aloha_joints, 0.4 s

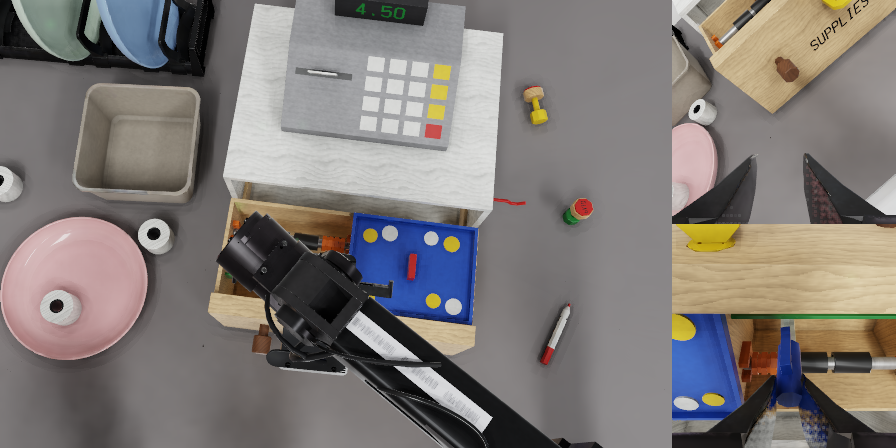R joints 52 117 115 -73 17 -126, 321 25 158, 37 -2 -93, 6 100 0, 14. L joints -111 67 51 -87 -53 -70, 92 141 173, 79 -16 -59, -49 -74 -46, 26. Camera 160 5 907, 28 0 -96, 6 -100 2
[-1.940, 1.168, 0.888, -1.517, -0.920, -1.227, 0.30, 0.916, 2.048, 2.015, -1.271, 0.300, -2.197, 0.16]

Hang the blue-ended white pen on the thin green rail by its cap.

[-1.940, 1.168, 0.888, -1.517, -0.920, -1.227, 0.31, 0.917, 2.059, 2.023, -1.274, 0.298, -2.195, 0.00]
